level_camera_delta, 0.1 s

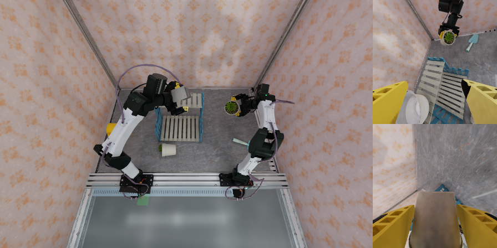R 298 768 569, -55 70 45, 29 66 -69, 75. L -20 569 468, 68 54 49, 29 42 -86, 92. Camera 985, 0 87 50, 100 1 0

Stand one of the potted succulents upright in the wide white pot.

R463456483503506523489 L534497491506521492501
